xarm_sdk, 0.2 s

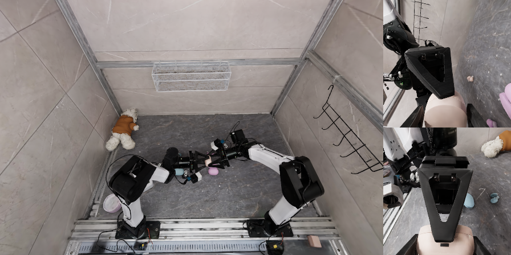R 282 -42 151, -14 93 -34, 97 6 -23, 60. L 279 -24 149, 7 -100 -5, -22 3 -97, 49. Camera -92 46 875, 63 0 -77, -1 -100 -1
right.set_servo_cartesian([281.8, -42.1, 151.2, -146.3, -66.1, 62.1])
right.set_gripper_position(543)
left.set_servo_cartesian([278.6, -24.0, 149.4, -92.7, -12.8, -175.4])
left.set_gripper_position(449)

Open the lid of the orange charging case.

right.set_servo_cartesian([282.2, -42.4, 151.9, -147.0, -66.3, 62.9])
right.set_gripper_position(408)
left.set_servo_cartesian([278.7, -24.0, 148.6, -92.3, -13.0, -175.5])
left.set_gripper_position(639)
